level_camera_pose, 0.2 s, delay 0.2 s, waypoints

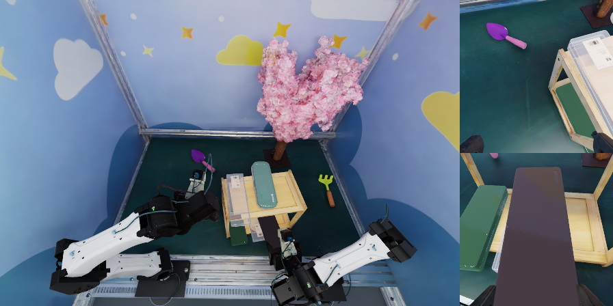R 198 778 205, -23 52 82, 96 2 26, 69. L -89 597 301, 13 68 73, 98 1 -19, 91. Camera 899, 2 77 64, 100 -2 0
R549694301477552582596502526069 L478649325513568573598501481091

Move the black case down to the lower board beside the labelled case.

R553699308485549586598493521054 L478649325514568572598500481092
